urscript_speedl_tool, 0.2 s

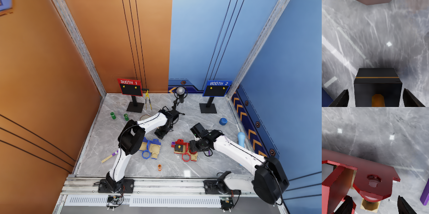R 218 819 325, -8 98 20, 99 6 11, 60. L 7 858 448, -10 99 10, 63 -2 78, 72. Camera 892, 0 78 63, 100 1 0

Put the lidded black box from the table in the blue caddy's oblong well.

speedl(in_tool([0.000, 0.000, 0.000, 0.00, 0.00, 0.00]), a=5) # right
rq_move(94) # right
speedl(in_tool([0.000, 0.000, 0.000, 0.00, 0.00, 0.00]), a=5) # left
rq_move(59) # left
